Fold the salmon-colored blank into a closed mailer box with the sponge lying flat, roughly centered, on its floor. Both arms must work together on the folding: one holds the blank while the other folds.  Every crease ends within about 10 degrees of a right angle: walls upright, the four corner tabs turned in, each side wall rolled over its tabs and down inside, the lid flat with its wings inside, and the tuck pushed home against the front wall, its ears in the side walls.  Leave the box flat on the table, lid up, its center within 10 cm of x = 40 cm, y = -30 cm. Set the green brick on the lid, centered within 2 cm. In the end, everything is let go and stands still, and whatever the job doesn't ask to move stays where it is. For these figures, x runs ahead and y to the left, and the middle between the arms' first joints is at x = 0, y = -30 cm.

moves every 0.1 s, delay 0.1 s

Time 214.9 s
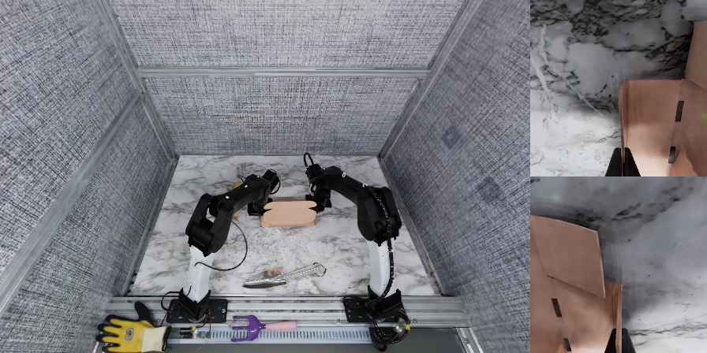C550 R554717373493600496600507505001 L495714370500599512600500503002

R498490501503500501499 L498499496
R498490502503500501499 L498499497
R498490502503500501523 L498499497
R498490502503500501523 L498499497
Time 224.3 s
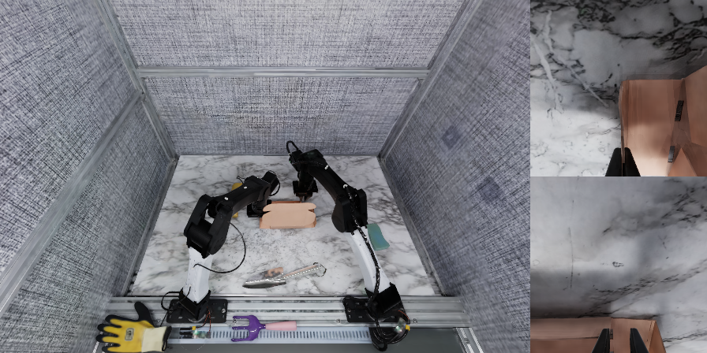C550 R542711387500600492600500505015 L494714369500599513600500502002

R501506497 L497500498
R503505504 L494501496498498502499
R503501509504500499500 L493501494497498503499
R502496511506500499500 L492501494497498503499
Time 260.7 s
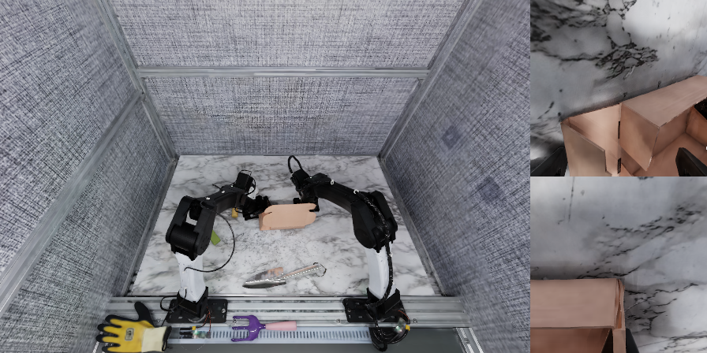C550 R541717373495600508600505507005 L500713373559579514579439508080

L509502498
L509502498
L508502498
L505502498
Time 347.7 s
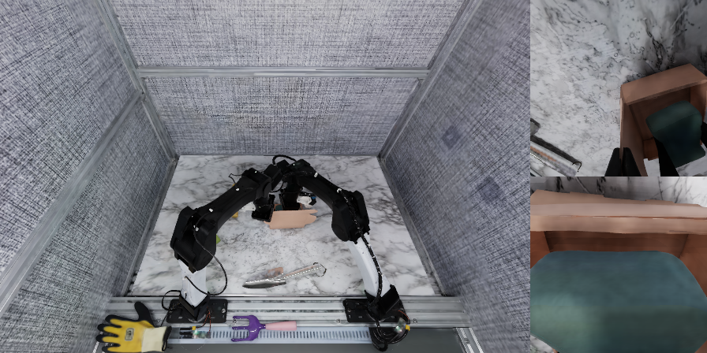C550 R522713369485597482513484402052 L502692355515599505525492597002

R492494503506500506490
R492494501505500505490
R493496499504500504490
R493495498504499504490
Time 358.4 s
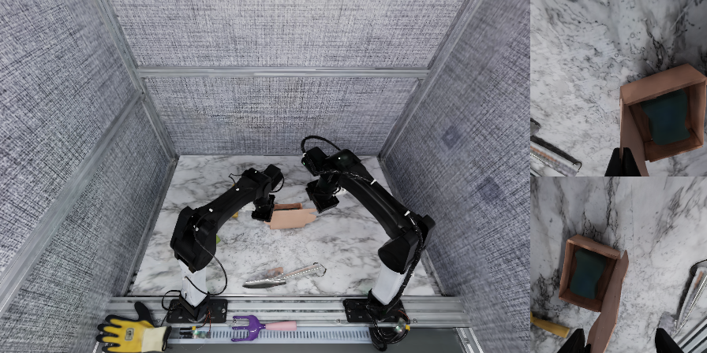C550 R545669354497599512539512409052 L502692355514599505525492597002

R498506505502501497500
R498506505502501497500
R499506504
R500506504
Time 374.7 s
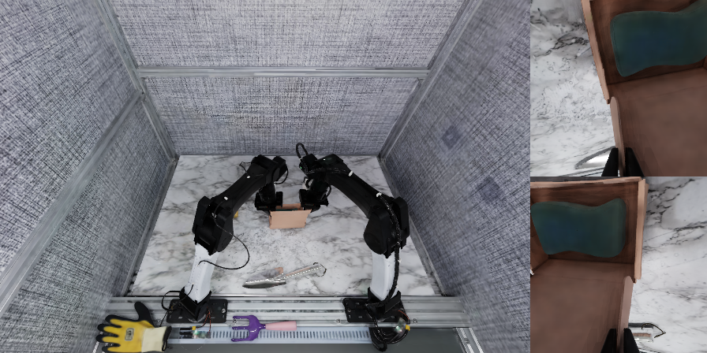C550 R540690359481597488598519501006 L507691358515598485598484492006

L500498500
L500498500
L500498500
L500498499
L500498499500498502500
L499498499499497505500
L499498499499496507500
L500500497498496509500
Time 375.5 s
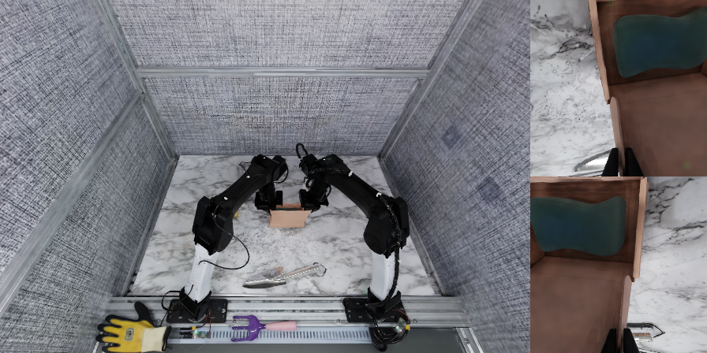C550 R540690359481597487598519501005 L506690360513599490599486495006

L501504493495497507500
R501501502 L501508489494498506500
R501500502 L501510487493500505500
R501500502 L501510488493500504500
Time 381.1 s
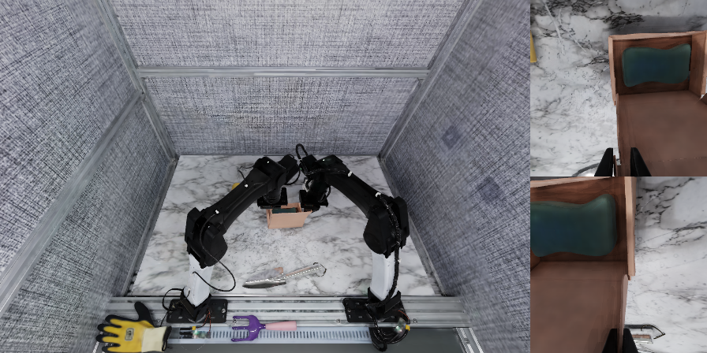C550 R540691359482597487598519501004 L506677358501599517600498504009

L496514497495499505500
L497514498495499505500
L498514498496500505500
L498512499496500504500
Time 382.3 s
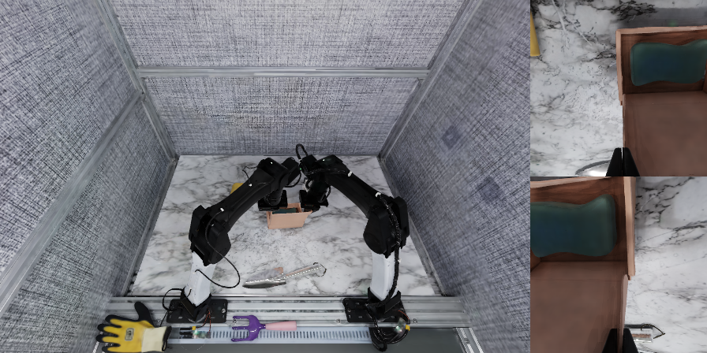C550 R540691359482597487598518501004 L505681357496599513600503505001

hold
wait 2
L500498499
L500497499
R499499500500495500500 L500497499
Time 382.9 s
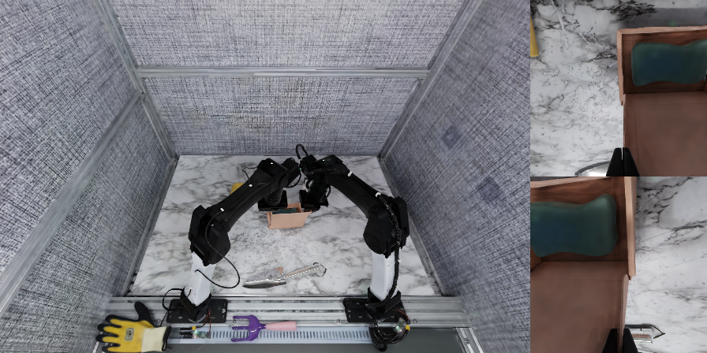C550 R540691359482598487598518500004 L505682357497599513600503505001

R498499500501491499500 L500498499
R498499500501486498500 L500498499
R498499502502483498500 L499498499
R498501503501486498500 L499499499
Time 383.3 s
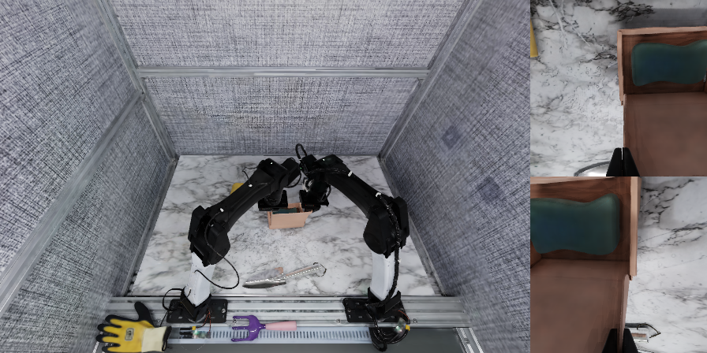C550 R540690359484598488598518508004 L505681357498599514600502505001

R498504502500490498500
R499506502499493498500 L499502500
R499506502500495499500 L499502500
R499505503500496499500
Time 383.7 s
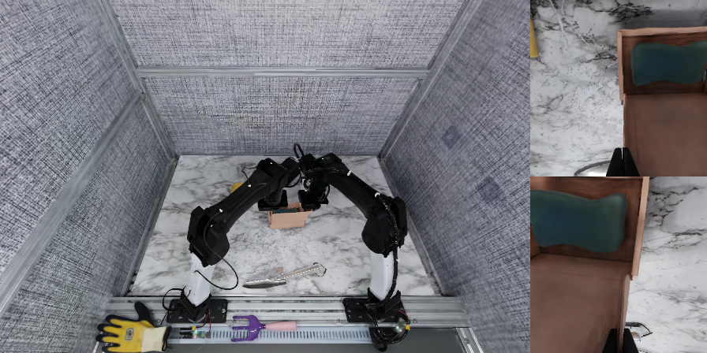C550 R540689359485598487598517514004 L505681357498599514600502505001

R499506503499496499500
R499505502499497499500
R500505502
R500505501
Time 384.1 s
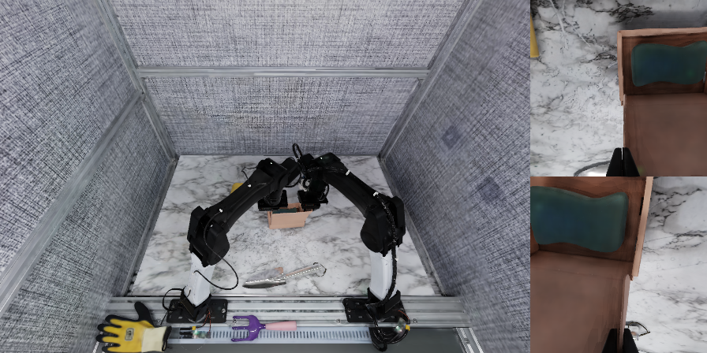C550 R540690359486598486597517517005 L505681357497599514600502505001

R500504502
R500503502
R500503502
R500502502
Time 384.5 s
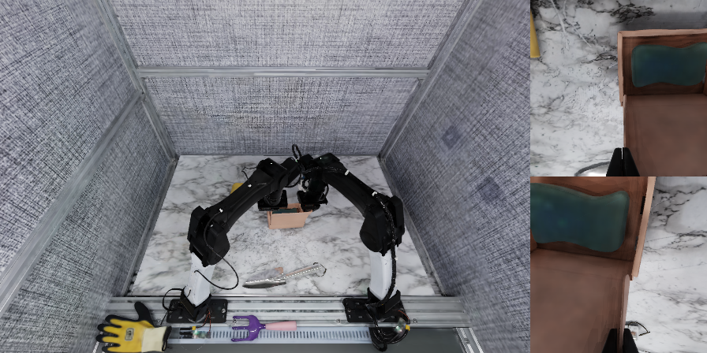C550 R540690359486598485597517517005 L505681357497599514600502505001

R500501502
hold
hold
R500500501501501499509
R500500501501501499509
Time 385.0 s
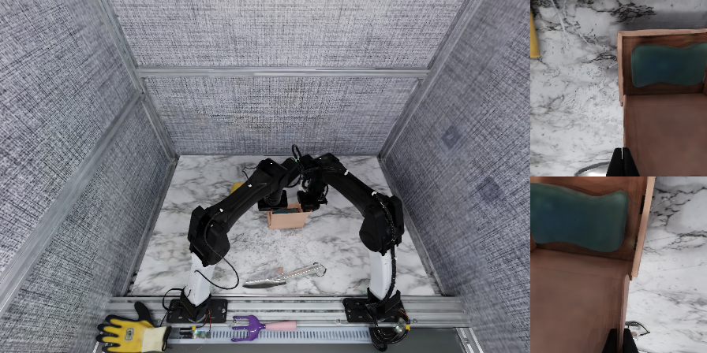C550 R540691359486598485597517517007 L505681357497599513600502505001

R500500501501501500506
R500498498
R500498496
R501498496
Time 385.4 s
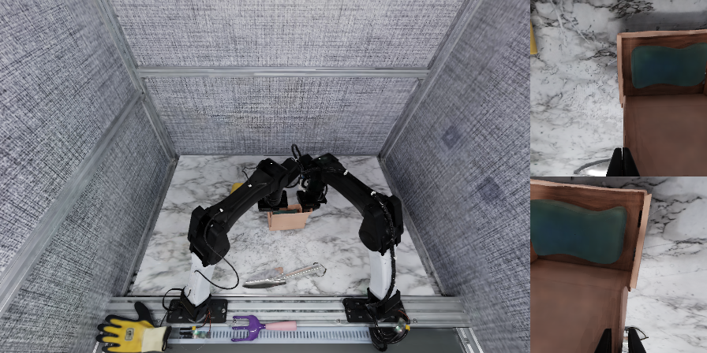C550 R540691360486598487597516517012 L505681357498599513600502505001

R501497496499500500509
R500496497499500500509
R501496497500500500505
R500496498
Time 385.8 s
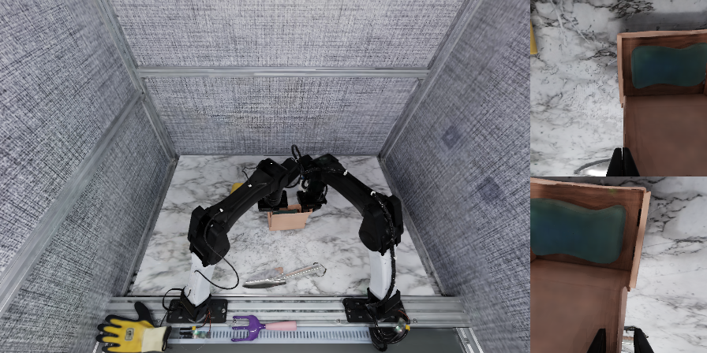C550 R540692360487598486597516517021 L505681357498599513600502505001

R500496499
R500497499
R501489499503501501500
R501483499506502501500
R501482499506502501500
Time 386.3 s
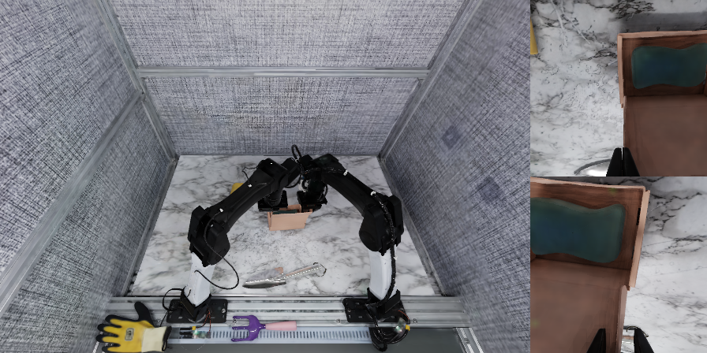C550 R540690360486598487597516516021 L505681357497599513600502505001

R501482498509503501500 L499501501
R501487499511503500500 L499502501500500499500
R501490500512504500500 L499502500
R499492505511503500500 L500503500500500498500
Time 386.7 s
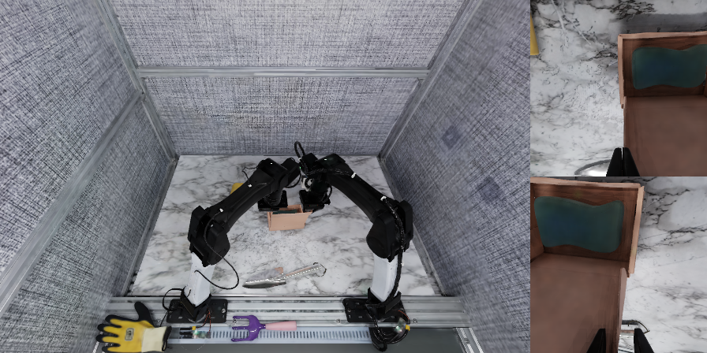C550 R541685357486599495598515515021 L505681357497599513600502505001

R498492508511503501500 L499503500
R498493509512504501500
R499492507512504500500
R498489507514504501500
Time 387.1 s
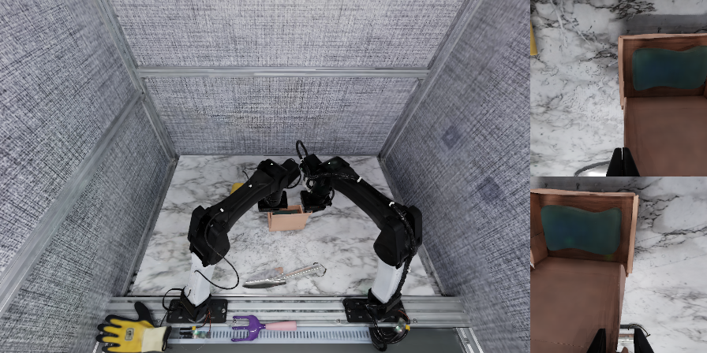C550 R541684357486599503598513513021 L505682357497599513600502505001

R497491509511503501500 L499498499
R498495509508502501500 L500496499
R497498510506501501500 L500495499
R497500509505501501500 L500496499
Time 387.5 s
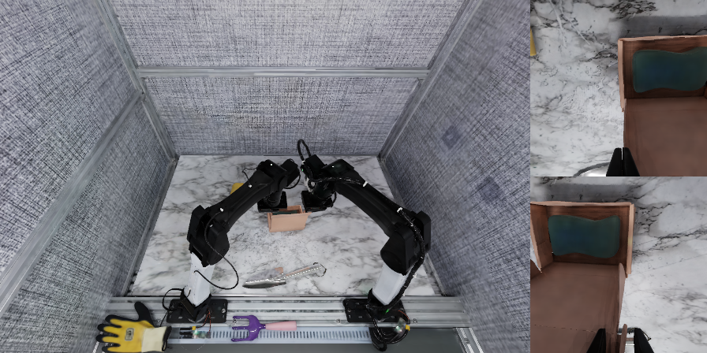C550 R541681357486599510598513512021 L505683357498599513600502505001

R498500508504501501500 L500497499
R498499507504501501500
R498498506503500501500
R499498504
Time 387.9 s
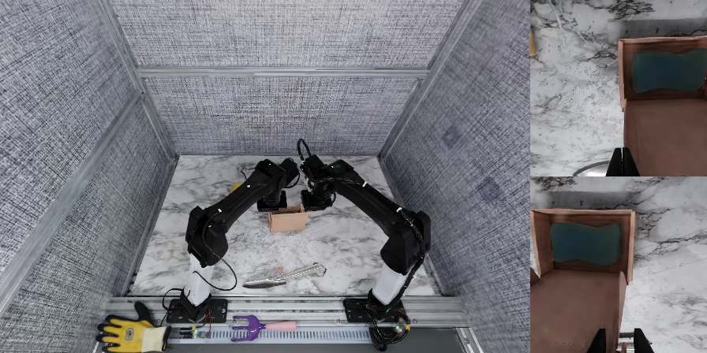C550 R541682359486598512599513511021 L505682357499599513600500505001

R499498502
hold
hold
hold
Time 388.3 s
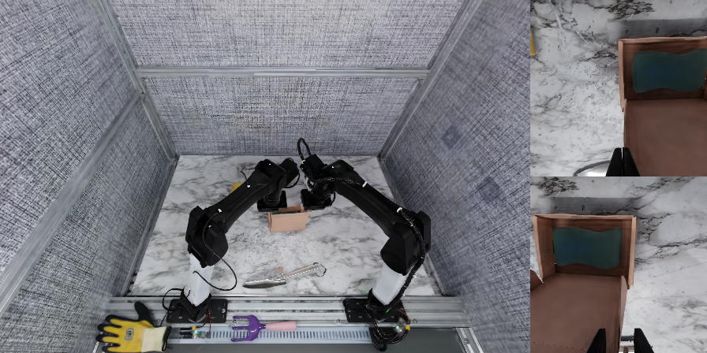C550 R541681359485598513598513512021 L505682357499599513600500505001

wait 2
R500499498500497498491
R500498496501494496491
R500498496501494496490
R500498497500495497495
R501498499500497499500
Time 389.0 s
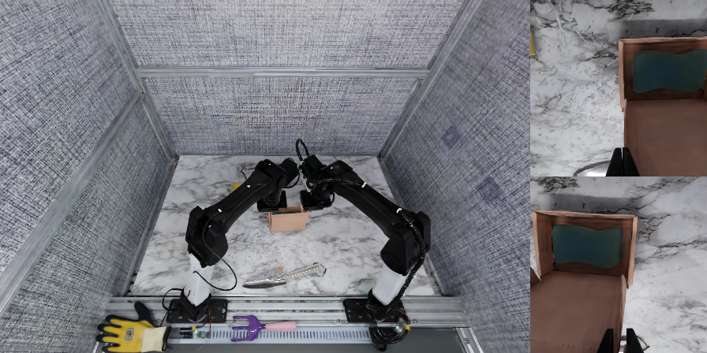C550 R541681358487598513598511515006 L505682357499599513600500505001

R501498499
R500498499
R500498500
R500498500
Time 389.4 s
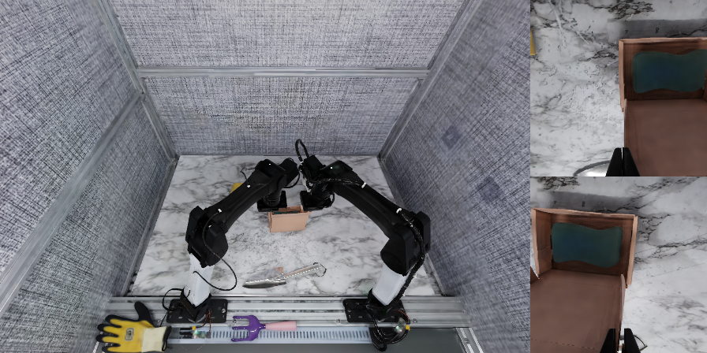C550 R541681358487598513598510516006 L505682357499599513600500505001

R500498500
hold
hold
hold
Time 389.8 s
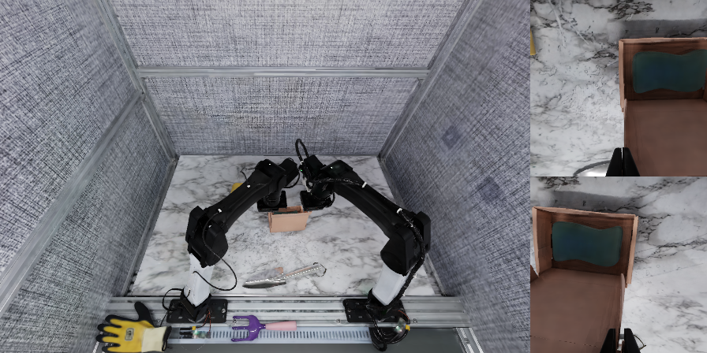C550 R541681358487598513598510517006 L505682357499599513600500505001

hold
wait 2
R500500500500500500512
R500500500500500500512
R500500500500500500507
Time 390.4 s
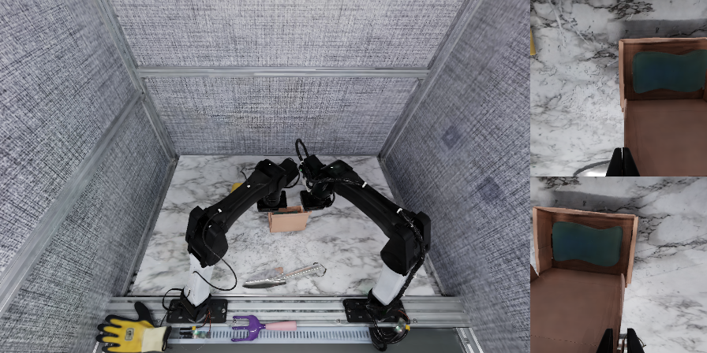C550 R541681358487598513598510517017 L505682357499599513600500505001

hold
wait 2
R499500512
R498500521
R496503526
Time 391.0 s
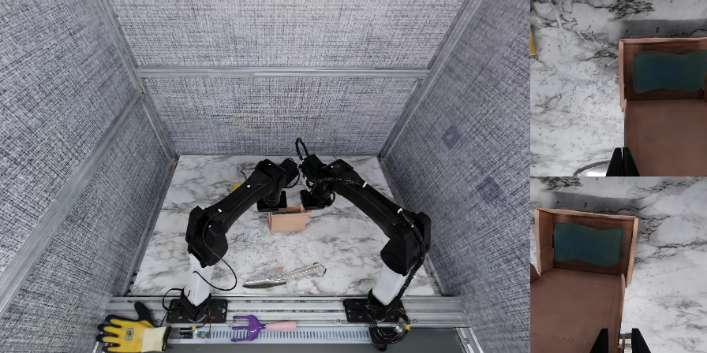C550 R540678360486598516598511518017 L505682357499599513600500505001

R498512521497500498500
R499515511493499504500
R498513504491499512500
R497509502490499519500
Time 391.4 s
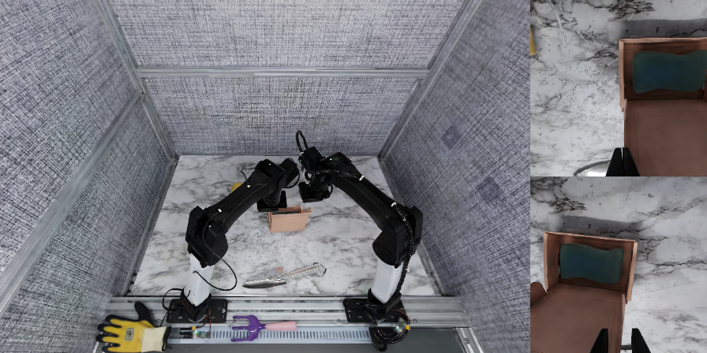C550 R540678366483597514597515517017 L505682357499599513600500505001

R494509501490499522500
R490508498490497525500
R487504498491497527500
R486500498492497528492
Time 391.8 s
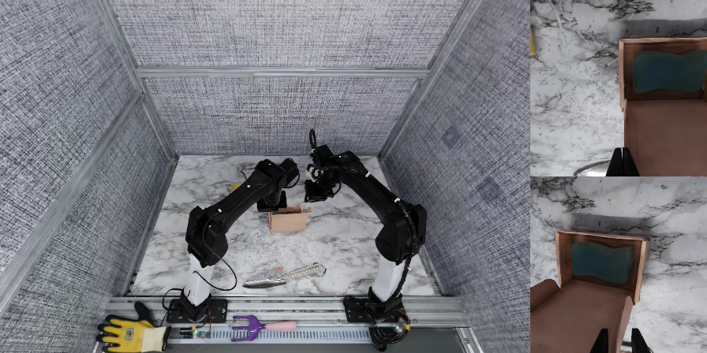C550 R541681367464593505593535513017 L505682357499599513600501505001

R486496499493497529492
R485494498493497530493
R486494498494497530500
R486494497493497530492 L500501503498500500500
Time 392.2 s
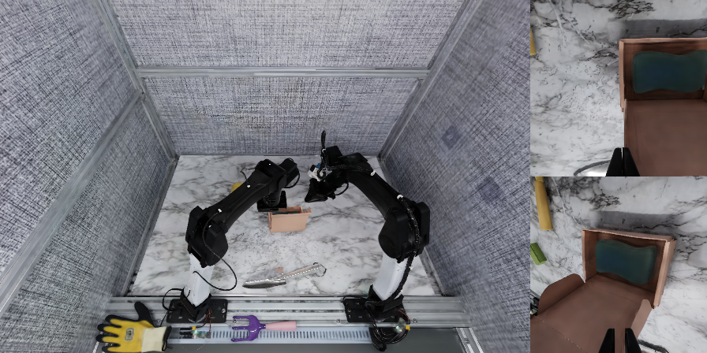C550 R540681368443582499582557508006 L505682357499599513600501505001

R486494497493497530495 L500501506497500500500
R487493497494497528500 L500502508495500499500
R487495495494497525500 L499504508493501500500
R489498495496497518500 L499505506492501500500
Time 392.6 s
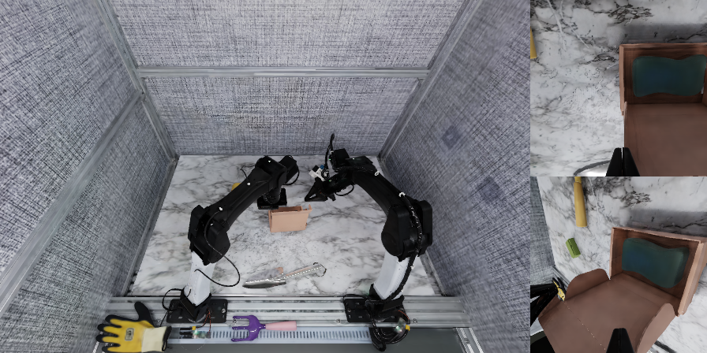C550 R539679368426567495566575505000 L505681360499599511600500506001

R491500496497497513500 L499505505492501500500
R493501497498497509500 L499505501494501500500
R495503497498498507500 L499504499495501500500
R496504497497499505500 L499504497496501500500
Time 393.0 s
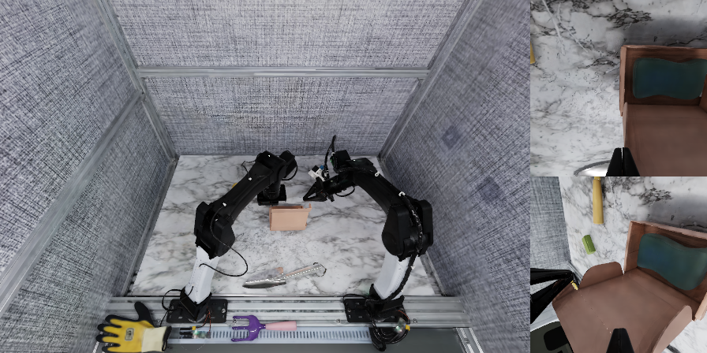C550 R537678368421561494561579506000 L505681362500600507600500506001

R497505497497499505500 L500503498497501500500
R497505498497499504500 L500504499
R498504499498499503500 L500504499
R499504500 L501504499
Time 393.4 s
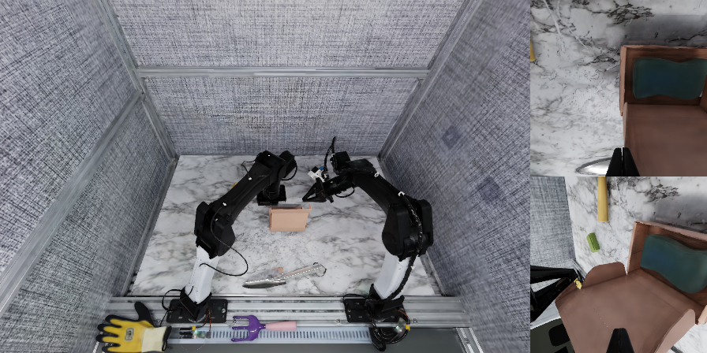C550 R536678367419558492558582505000 L505682361500600506600500505001

R500505500 L501503499
R500504500 L500501500
R500503500
hold
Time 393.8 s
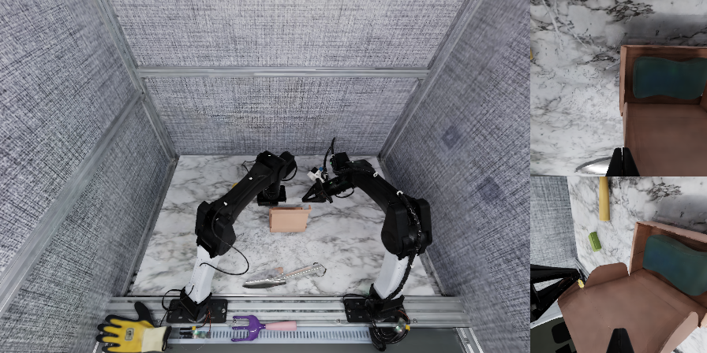C550 R536679367418557491557582505000 L505682361500600505600500505001

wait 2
R501504498500502499500 L501500500500502500500
R502508496500504499500 L501500500500504500500
R502510494500506499500 L501500500500504500500
R502503496502507500500
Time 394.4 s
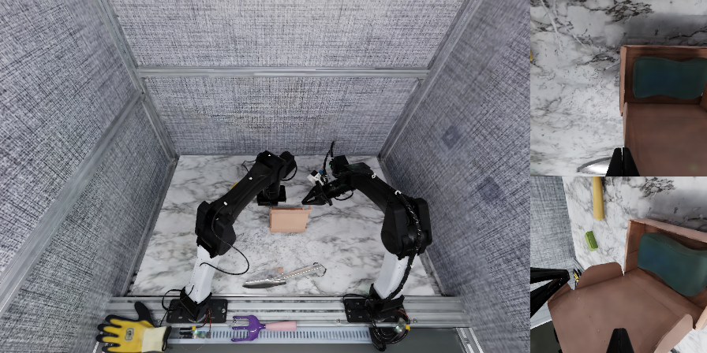C550 R537685365419557490558582500000 L505682361500600505600500502001

R501492501505506500500 L501500500500501500514
R500486505506504500500 L501500500500501500512
R500486505506502500500 L501500500500500500508
R500488503505502499500
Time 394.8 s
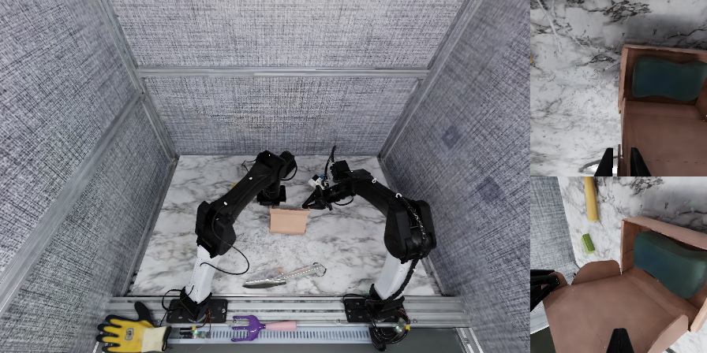C550 R537686365418557494557582498000 L505682361500600505600500501013

R501488502504502499500
R501488501504502499500
R502490501503501499500 L500500499500500500508
R501495501 L500500500500500500508
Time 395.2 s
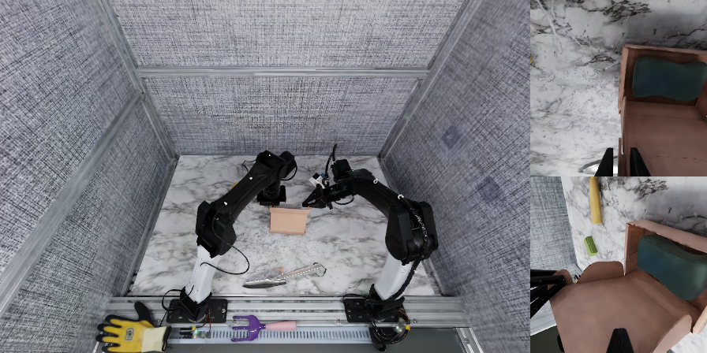C550 R537683365418556496556583500000 L505682361500600505600500501016

L500500500500500500505
hold
hold
hold
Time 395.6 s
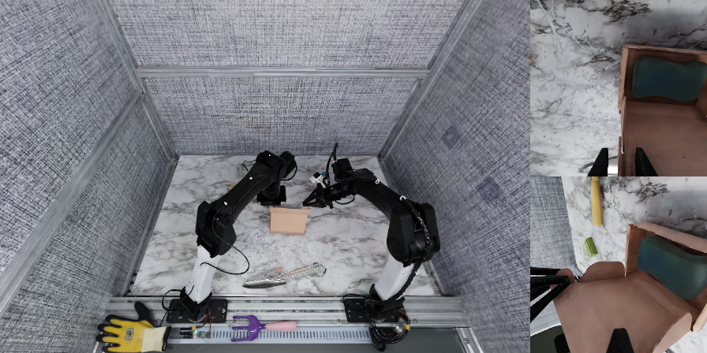C550 R537683365418557497557582501000 L505682361500600505600500501020

hold
hold
L500489500507500500500
L500477501513500500500
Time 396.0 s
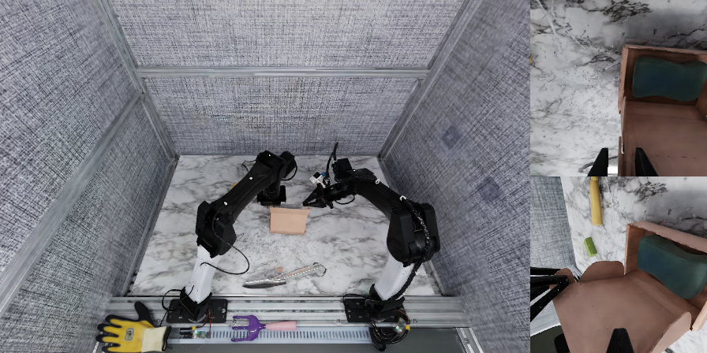C550 R537683365418558497558582500000 L505682361500600505600500501020

L499466502519500501500
L499454503524500500500
L500455498520499499500
L500463495513498499500
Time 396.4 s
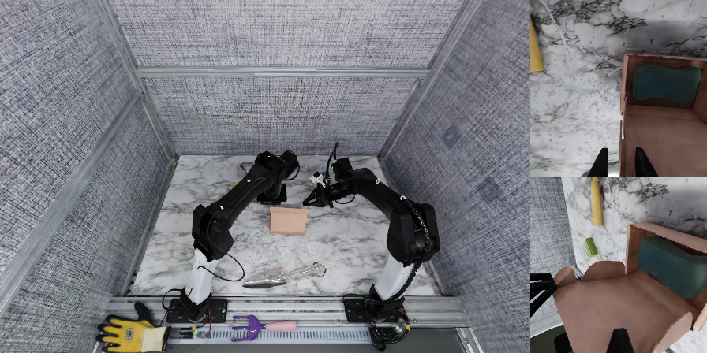C550 R537683365418557497558582501000 L505674361499598519600501499020

R500507507 L504478488506497500500
R499512515 L507487481503497500500
R499518522 L511495472500497501521
R499522524 L512498468499497500521
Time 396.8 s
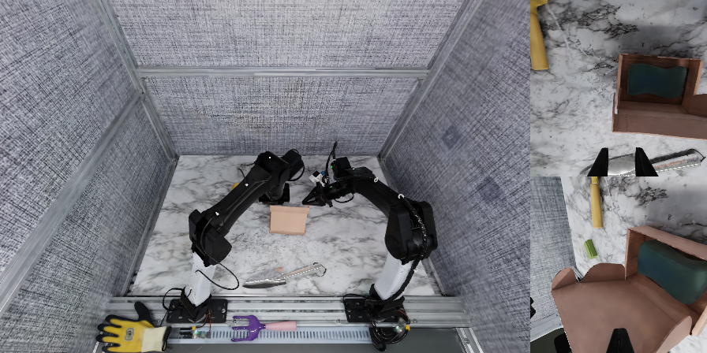C550 R536685368418558496558582500000 L508671356499598521600501499030

R500524525 L510498466499496500530
R500522523 L508497468499496500520
R500516517 L505493476501496499511
R499515514503500501500 L501491486502496498500
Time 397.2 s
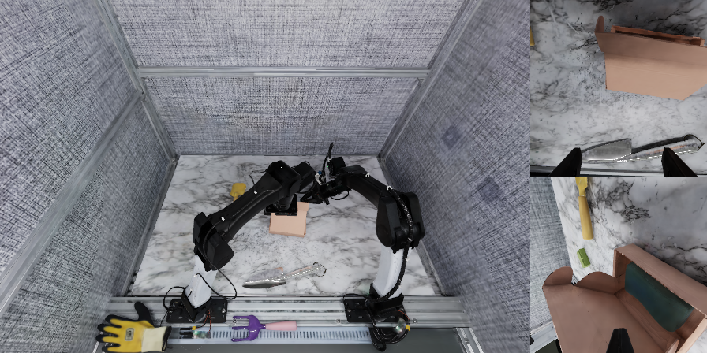C550 R536692375419558495558581498000 L513673347497598518600503499060

R499514513503500501500 L497491492502496498500
R499515513 L495490496502497498500
R500513511 L495490496502498498500
R500511509 L496490496502498498500
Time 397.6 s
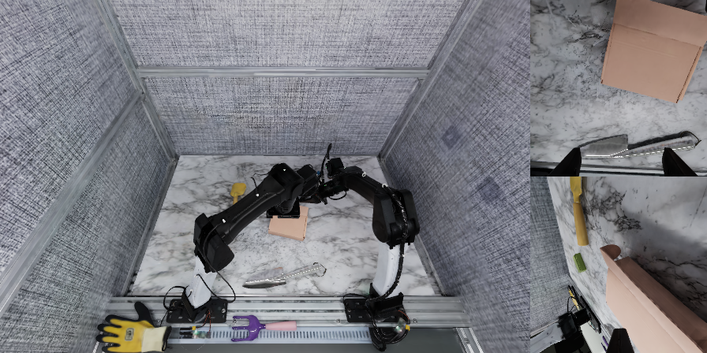C550 R536696377419558496558581499000 L513673346497598517600503501060

R500509508 L496490496503499498500
R500510508 L497491497502499498500
R501511508 L498495498
R501512508
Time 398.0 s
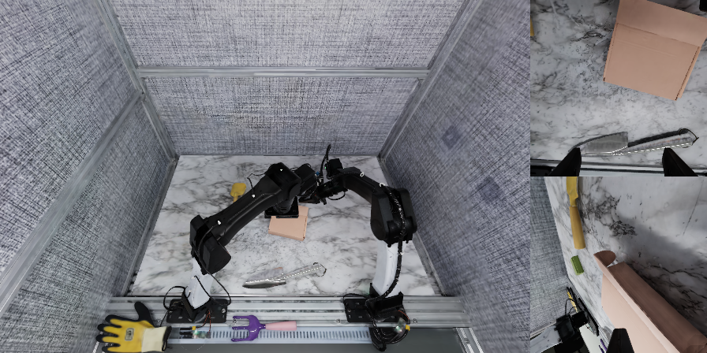C550 R536698379419558496558581499000 L512670345499598519600501503060

R501510507 L500502500
R500507506 L501502501
R500504504 L501502501
R500503504 L501502501
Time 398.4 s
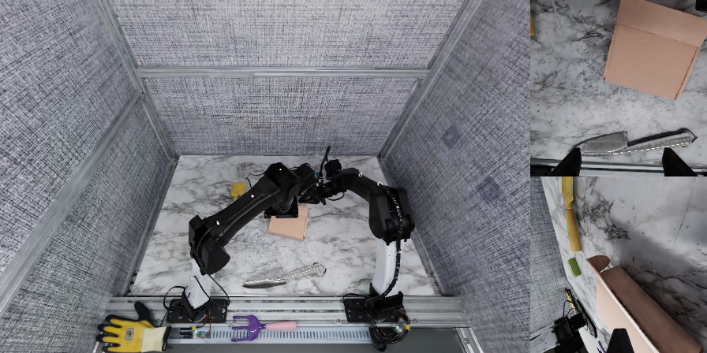C550 R536700380419558496558581499000 L512670345499598519600501503060

R500503503
R500503503
R500503503
R500503502
